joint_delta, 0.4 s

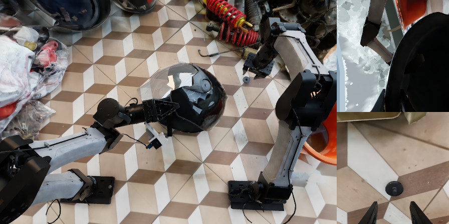R joints -2 138 121 -73 0 23, 467 -329 46, 0 0 -100, -43 -90 0, 47. L joints -35 88 28 65 42 106, 248 -6 221, 22 -97 5, 33 2 -94, 21. Camera 57 0 731, 32 2 -95, 3 -100 -2

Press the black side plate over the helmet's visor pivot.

R498503478526499498499 L500502500500500499535
